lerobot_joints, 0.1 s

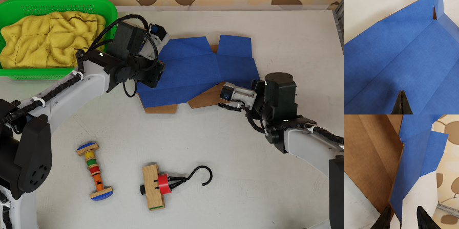R joints 9 95 42 14 2 -72, 423 -247 61, 77 9 -64, 64 -22 74, 37. L joints -28 122 95 -24 15 -1, 468 11 87, 40 -50 -77, -58 -79 21, 0. Camera 14 -27 834, 40 1 -92, 0 -100 -1
{"right_j1.pos": 8.7, "right_j2.pos": 95.3, "right_j3.pos": 42.1, "right_j4.pos": 14.0, "right_j5.pos": 1.6, "right_j6.pos": -71.7, "right_grip.pos": 39, "left_j1.pos": -27.6, "left_j2.pos": 122.5, "left_j3.pos": 94.6, "left_j4.pos": -24.3, "left_j5.pos": 15.1, "left_j6.pos": -0.6, "left_grip.pos": 0}

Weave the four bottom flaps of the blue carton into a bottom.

{"right_j1.pos": 8.6, "right_j2.pos": 95.3, "right_j3.pos": 42.1, "right_j4.pos": 14.0, "right_j5.pos": 1.6, "right_j6.pos": -71.8, "right_grip.pos": 38, "left_j1.pos": -27.5, "left_j2.pos": 124.2, "left_j3.pos": 94.9, "left_j4.pos": -23.2, "left_j5.pos": 15.4, "left_j6.pos": -0.3, "left_grip.pos": 0}
